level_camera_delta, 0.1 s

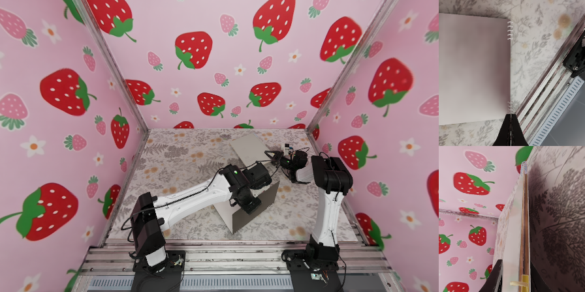R 282 754 563, -75 13 65, 25 96 10, 25. L 119 630 215, 33 94 -1, 55 -21 -81, 2. Camera 799, 0 77 64, 100 0 0

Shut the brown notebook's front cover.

R500500500500500500475 L456498528488470484498
